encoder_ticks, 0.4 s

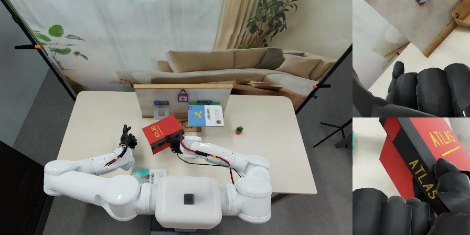R joints -52 -66 22 -118 113 12 -86, 367 99 214, 67 73 -12, 11 6 99, 26, tips -7 -134 192, -4 -167 189, -20 -127 109, -5 -129 101, 11 -124 92. L joints 23 -16 28 -114 -125 -44 27, 454 321 184, 94 -7 33, 32 -6 -94, 62, tips -43 97 193, -39 169 192, -34 122 110, -15 126 104, -3 128 97. Camera -146 24 1277, 52 2 -85, 1 -100 -2
1456,1302,2302,700,3331,2187,1065,26,-7,-134,192,-4,-167,189,-20,-127,109,-5,-129,101,11,-124,92,2313,1867,2362,752,630,1548,2360,62,-43,97,193,-39,169,192,-34,122,110,-15,126,104,-3,128,97

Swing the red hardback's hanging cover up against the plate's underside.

1438,1253,2206,742,3181,2045,1082,12,-7,-134,192,-5,-168,189,-20,-127,109,-5,-129,101,11,-124,92,2314,1867,2361,753,630,1548,2361,65,-43,97,193,-38,169,192,-34,122,110,-15,126,104,-3,128,97
